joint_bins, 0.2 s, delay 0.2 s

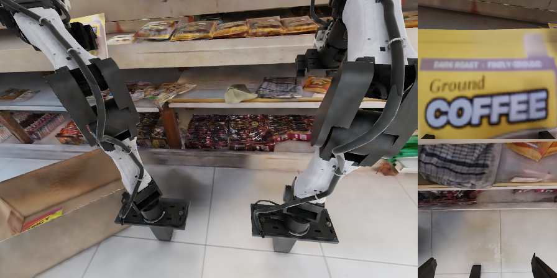R joints -14 78 99 -84 -5 -11, 278 -263 486, 48 -2 -88, -3 -100 1, 92. L joints 51 80 102 -50 39 14, 309 420 608, 92 13 -37, 17 -98 7, 72. Camera -264 -36 736, 74 14 -66, 12 -99 -7

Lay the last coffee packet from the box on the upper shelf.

128 128 128 128 128 128 255 111 145 155 135 116 120 193
